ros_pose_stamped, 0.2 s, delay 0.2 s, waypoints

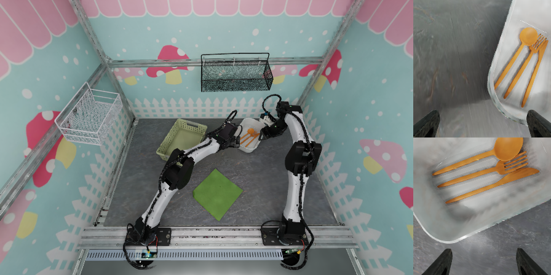R 485 -295 107, 12 31 -94, 43 -87 -23, 71. L 489 -92 74, 60 -31 -73, -24 -95 21, 94. Camera -123 44 884, 62 0 -79, 0 -100 0
right_pose: {position: {x: 0.4853, y: -0.2947, z: 0.1067}, orientation: {x: -0.964, y: -0.209, z: -0.092, w: 0.138}}
right_gripper: {position: 0.0709}
left_pose: {position: {x: 0.4889, y: -0.0918, z: 0.0738}, orientation: {x: 0.927, y: -0.080, z: 0.338, w: 0.140}}
left_gripper: {position: 0.0938}

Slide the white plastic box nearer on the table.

right_pose: {position: {x: 0.4835, y: -0.2934, z: 0.1041}, orientation: {x: -0.963, y: -0.209, z: -0.086, w: 0.147}}
right_gripper: {position: 0.0703}
left_pose: {position: {x: 0.4906, y: -0.0965, z: 0.0758}, orientation: {x: 0.926, y: -0.077, z: 0.339, w: 0.144}}
